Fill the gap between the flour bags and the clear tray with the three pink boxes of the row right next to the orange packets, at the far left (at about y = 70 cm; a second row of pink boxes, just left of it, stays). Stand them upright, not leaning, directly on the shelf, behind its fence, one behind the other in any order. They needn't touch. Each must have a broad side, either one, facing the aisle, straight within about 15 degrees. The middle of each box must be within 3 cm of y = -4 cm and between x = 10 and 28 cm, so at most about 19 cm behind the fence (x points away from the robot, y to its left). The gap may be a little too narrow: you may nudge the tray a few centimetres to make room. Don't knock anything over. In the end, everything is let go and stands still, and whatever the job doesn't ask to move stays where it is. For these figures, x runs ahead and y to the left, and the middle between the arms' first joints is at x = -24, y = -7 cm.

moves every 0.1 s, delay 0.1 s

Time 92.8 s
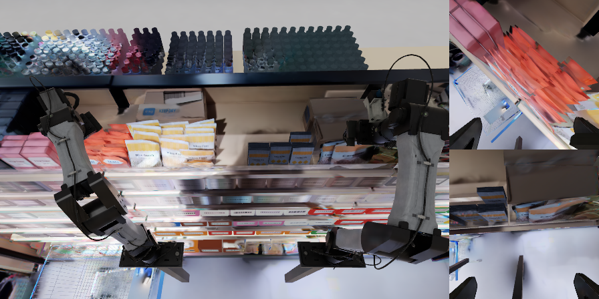C558 R597655361500588547600502497092 L370674377458581540569500573092

L455494507505479506500
L459492507505482507500
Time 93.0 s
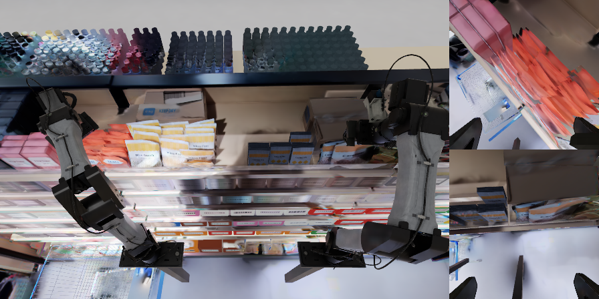C558 R597655361500588547600502497092 L364675378453581536562501578092

L457496506504481506500
L455497507504479507500
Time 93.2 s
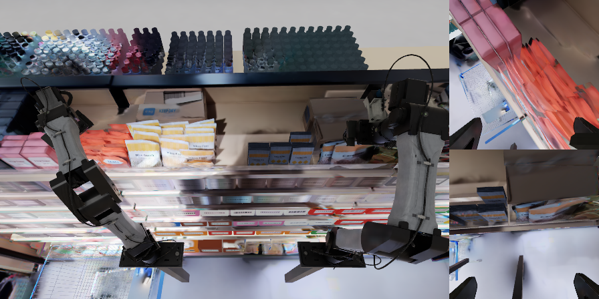C558 R597655361500588547600502497092 L358677380449580533555501584092

L458495507504481507500
L458499504503480506500
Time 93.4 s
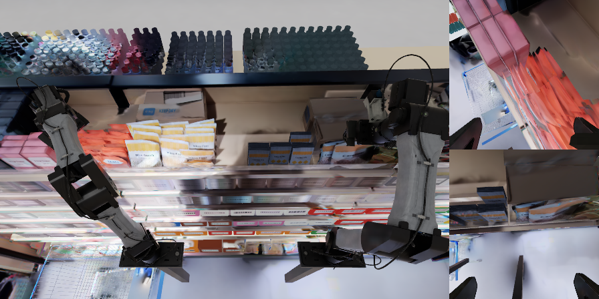C558 R597655361500588547600502497092 L352678381445578528547501588092

L455500503504480507500
L456500502504481507500
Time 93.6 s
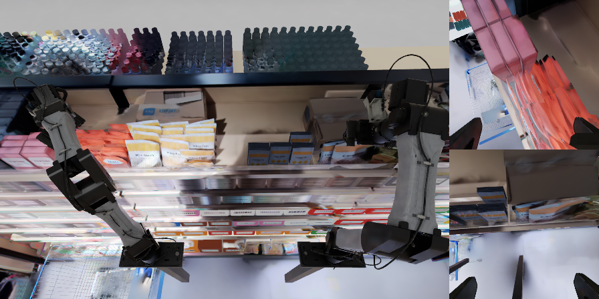C558 R597655361500588547600502497092 L347680383441577524540502592092

L456504501503480506500
L456504502503480506500
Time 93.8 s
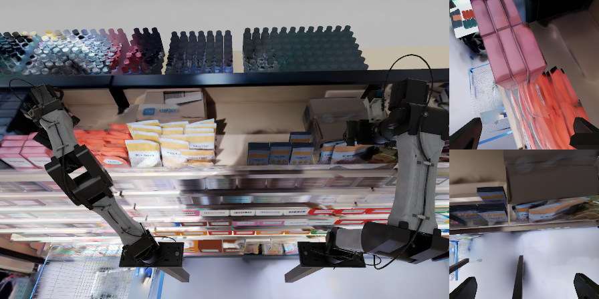C558 R597655361500588547600502497092 L341682383438576519532502595092

L458504501502481506500
L469502497501485505500
